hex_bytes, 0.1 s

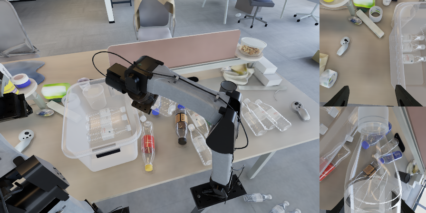R -35 447 441, 14 80 59, 45 -58 68, 57. L -439 380 317, -17 84 52, 95 0 32, 70. Camera 719, 0 74 67, 100 0 0

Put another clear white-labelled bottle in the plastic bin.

92E77175E7CF8C975B74D8008008008008008003D9
